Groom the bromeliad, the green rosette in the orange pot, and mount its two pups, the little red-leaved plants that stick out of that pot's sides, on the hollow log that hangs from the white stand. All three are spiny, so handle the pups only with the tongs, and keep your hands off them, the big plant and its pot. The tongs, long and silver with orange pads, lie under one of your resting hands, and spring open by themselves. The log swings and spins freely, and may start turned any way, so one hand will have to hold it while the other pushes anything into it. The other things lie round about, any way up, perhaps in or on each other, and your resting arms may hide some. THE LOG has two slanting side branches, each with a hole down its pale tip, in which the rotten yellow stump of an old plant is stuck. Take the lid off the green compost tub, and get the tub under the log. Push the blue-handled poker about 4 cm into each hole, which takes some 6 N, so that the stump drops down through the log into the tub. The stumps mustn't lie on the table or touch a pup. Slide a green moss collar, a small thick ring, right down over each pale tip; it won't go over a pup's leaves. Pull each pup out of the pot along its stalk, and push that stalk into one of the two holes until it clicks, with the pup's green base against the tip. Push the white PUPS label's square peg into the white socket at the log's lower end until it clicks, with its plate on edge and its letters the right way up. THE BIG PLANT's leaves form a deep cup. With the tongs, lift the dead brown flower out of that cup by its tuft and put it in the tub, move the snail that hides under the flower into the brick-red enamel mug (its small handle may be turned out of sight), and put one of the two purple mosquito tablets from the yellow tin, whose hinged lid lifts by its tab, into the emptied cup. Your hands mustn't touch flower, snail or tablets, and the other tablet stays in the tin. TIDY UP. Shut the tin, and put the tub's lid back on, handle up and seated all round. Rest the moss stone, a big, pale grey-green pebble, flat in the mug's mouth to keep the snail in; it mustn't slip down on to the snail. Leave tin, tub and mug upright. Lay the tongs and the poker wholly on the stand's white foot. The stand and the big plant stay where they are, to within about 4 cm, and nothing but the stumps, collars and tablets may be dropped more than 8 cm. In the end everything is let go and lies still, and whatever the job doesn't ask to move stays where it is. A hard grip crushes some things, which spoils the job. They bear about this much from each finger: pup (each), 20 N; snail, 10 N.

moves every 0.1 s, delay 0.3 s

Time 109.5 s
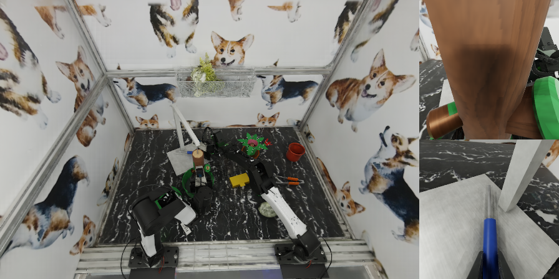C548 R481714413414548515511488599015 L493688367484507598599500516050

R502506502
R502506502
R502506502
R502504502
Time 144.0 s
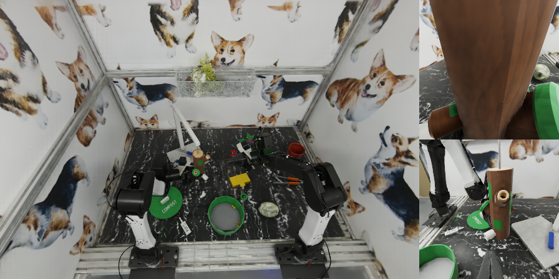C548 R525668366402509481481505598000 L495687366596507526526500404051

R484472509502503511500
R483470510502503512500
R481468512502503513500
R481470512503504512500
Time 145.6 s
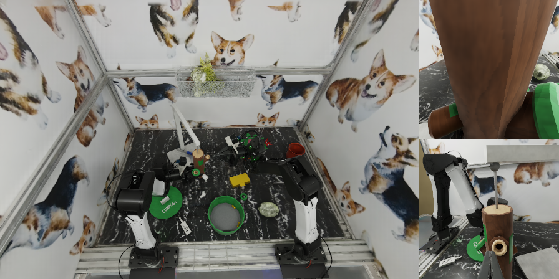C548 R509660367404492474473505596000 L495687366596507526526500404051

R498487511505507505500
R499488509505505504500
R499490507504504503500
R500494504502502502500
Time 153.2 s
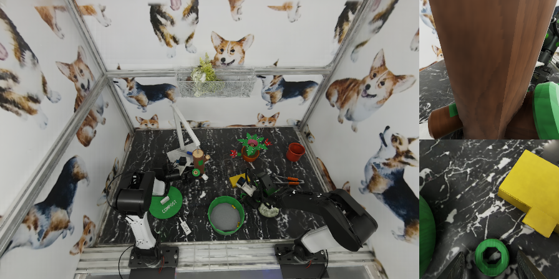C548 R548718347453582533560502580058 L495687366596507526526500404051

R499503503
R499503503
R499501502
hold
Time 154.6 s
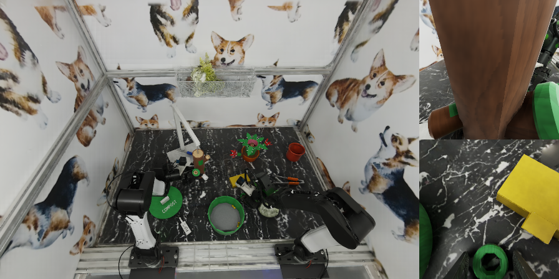C548 R547719348453581535560501580046 L495687366596507526526500404051

R501501499499500499488
R502501499499500499494
R502501499499500499494
R501501499500500500494
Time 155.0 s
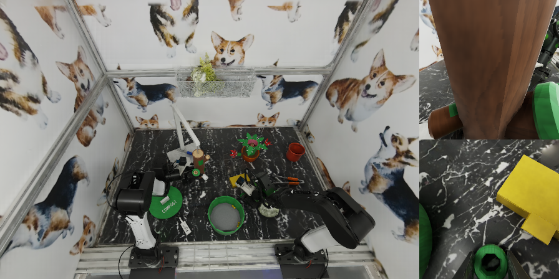C548 R547719348453581535560501580035 L495687366596507526526500404051

R501501499500500500504
hold
hold
hold
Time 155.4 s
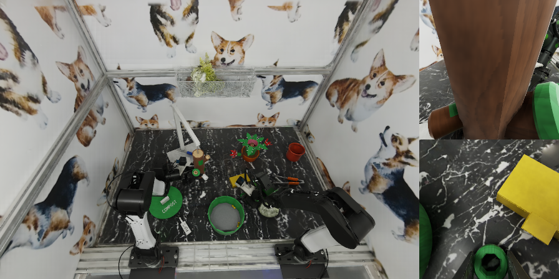C548 R547719348453582534560501580035 L495687366596507526526500404051

hold
R502496497498500499500
R503491494497500498500
R501482497499500499500
R499474501501500501500
R496475507504500503500
R493477511505500504500
R493482510505500504500
R493483510505500504500
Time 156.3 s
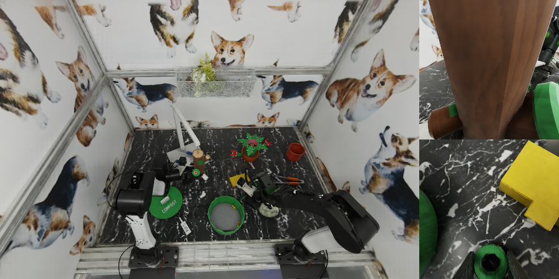C548 R549717345456585531560502580035 L495687366596507526526500404051

R492482511506500504500
R491482511506500505500
R492484511506500504500
R494488508504500503500
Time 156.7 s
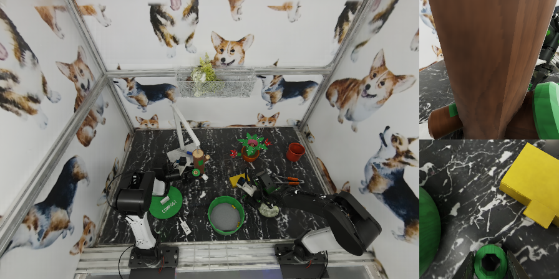C548 R550717345457585530560503580035 L495687366596507526526500404051

R496493505503500502500
R497496503
R498498502
hold
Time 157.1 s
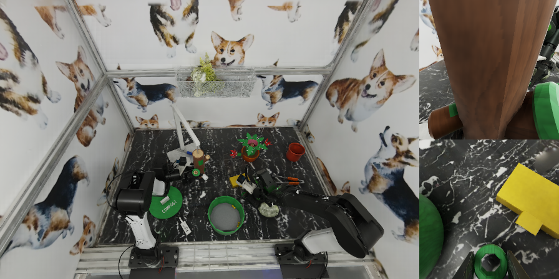C548 R548713347455583533560501580035 L495687366596507526526500404051

hold
hold
hold
hold
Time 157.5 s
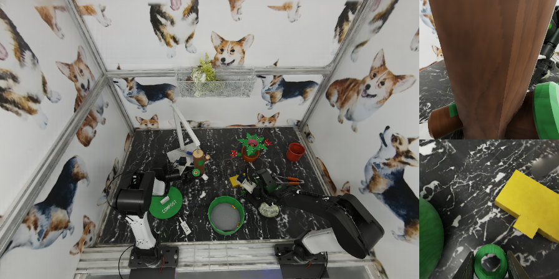C548 R548712348454582535560500580035 L495687366596507526526500404051

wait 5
R496492495496498505500
R492483491493496509500
R485465492492495516500
R481451496492495520500
R478441500493495523500
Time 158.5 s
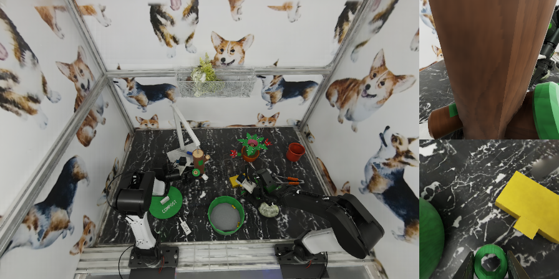C548 R547711348452581534559502580035 L495687366596507526526500404051

R476438501494494524500
R474439504494494525500
R473440506494494525500
R470441511494494526500
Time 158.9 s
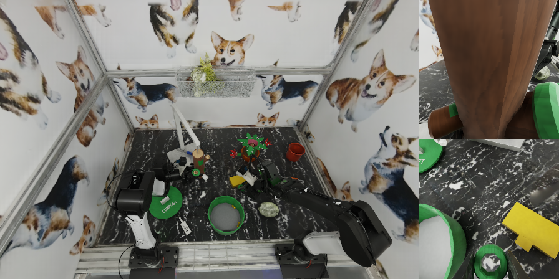C548 R542696350437571531555514582035 L495687366596507526526500404051

R467443515495494526500
R463449520495493525500
R462453523495493525500
R460457526496493524500
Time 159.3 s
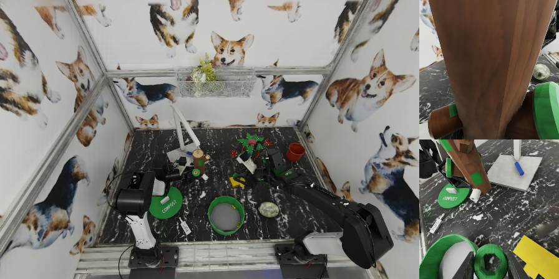C548 R534676355420554527547528584035 L495687366596507526526500404051

R459460527496493523500
R464466523497494520500
R469471516498494516500
R475476510499495513500
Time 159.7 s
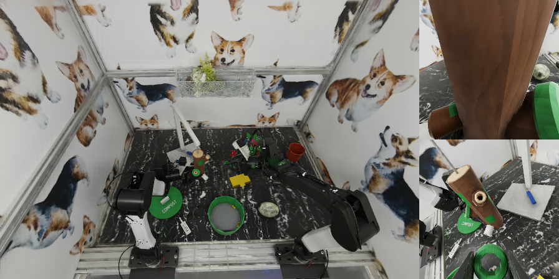C548 R523664364409535522537541583035 L495687366596507526526500404051

R483482506500496509500
R484490505500496507500
R485497504500497505500
R485500504500497504500
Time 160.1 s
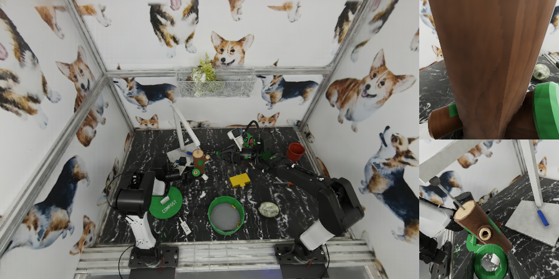C548 R515656370404522519528548583035 L495687366596507526526500404051

R486503501499498502500
R488504500
R489505499
R490507500
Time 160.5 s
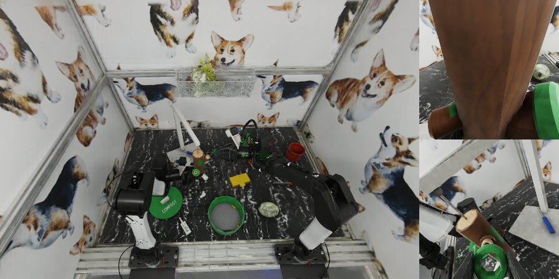C548 R512655371403518518525550583035 L495687366596507526526500404051

R491509501500499500500
R493509501
R495509501
R496507501
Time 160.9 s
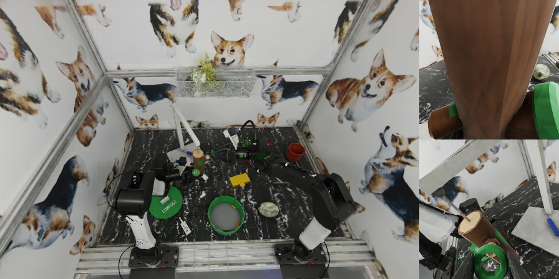C548 R510655370403517516523550584035 L495687366596507526526500404051

R496507501
R496507501
R496507501
R497506501
R498504500
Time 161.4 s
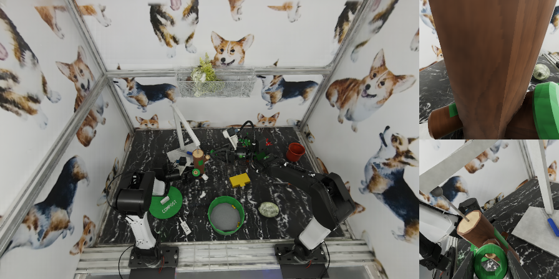C548 R509656370403517516522550584035 L495687366596507526526500404051

hold
hold
hold
hold
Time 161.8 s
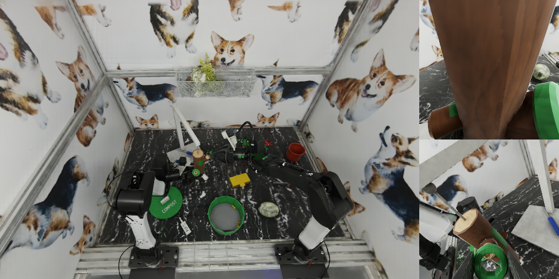C548 R509657371403517516523550583035 L495687366596507526526500404051

hold
R497502500
R494502499
R494502499
R494503499
R495503500
R496502500
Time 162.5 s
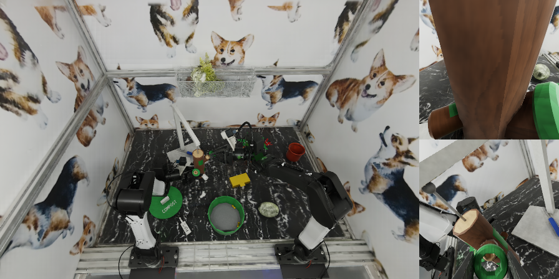C548 R507658370403517516522550584035 L495687366596507526526500404051

R498502500
hold
hold
R500502501
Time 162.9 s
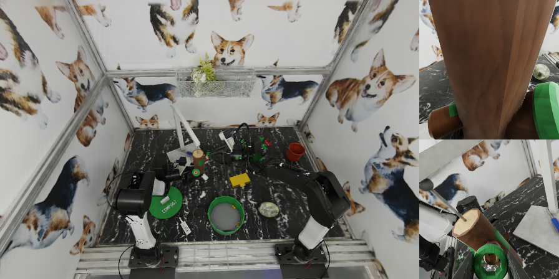C548 R506659370403517515522550584035 L495687366596507526526500404051

R500502500
R500502500
hold
hold
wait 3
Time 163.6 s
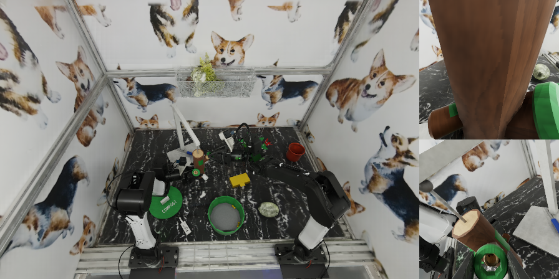C548 R505659370403517516522550584035 L495687366596507526526500404051

hold
R500502500
R499503500
R498503499
R497504499
R497503499
R497504499
R498503499
R499503499
hold
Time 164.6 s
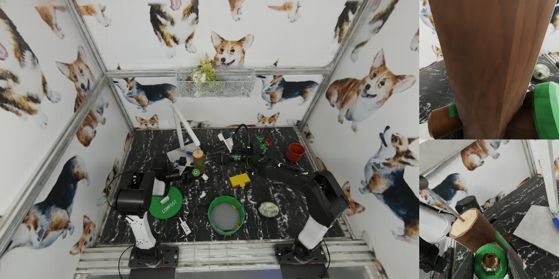C548 R505660370403517516522550584035 L495687366596507526526500404051

hold
hold
hold
hold
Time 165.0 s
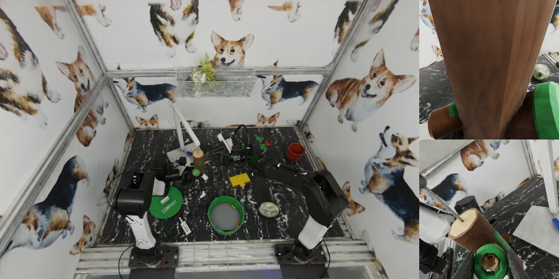C548 R504660370403517516522550584035 L495687366596507526526500403051

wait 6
R498502500
R497503500
R495505499
R494506498
R495505498
R497504499
R497503499
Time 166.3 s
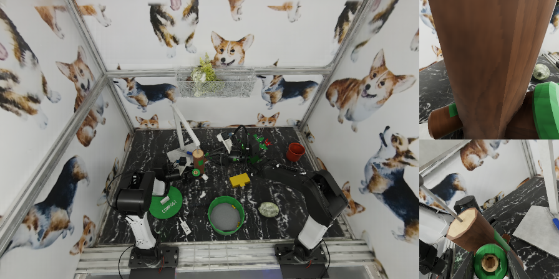C548 R503661369403517516523550584035 L495687366596507526526500403051

R497503499
R497503499
R497503498
R497503498
R498503498
R498503498
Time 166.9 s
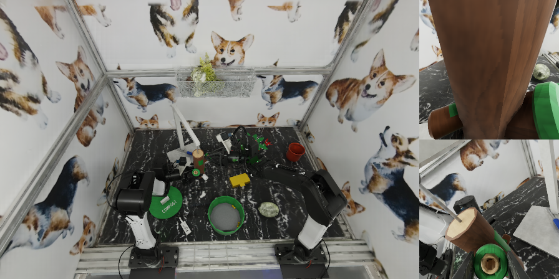C548 R503661369403517516523550584035 L495687366596507526526500404051

R498503498
R498503498
R498503498
R498503498
R498503498
R498503498499499500514
R498503498499499500514
R500501499499500500510
R506492504
